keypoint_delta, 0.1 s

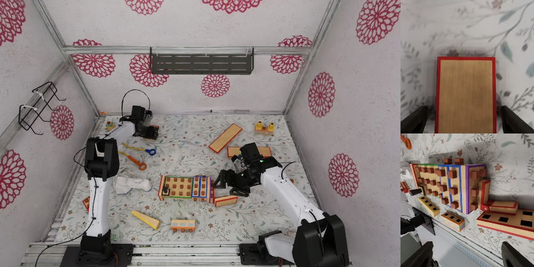R 83 754 337, -60 80 4, 80 60 -5, 83. L -297 874 717, 10 87 49, 98 0 -20, 87. Camera 890, -1 77 63, 100 1 0

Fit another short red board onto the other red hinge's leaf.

R500500500503502500496497500 L501500501507499498498501501
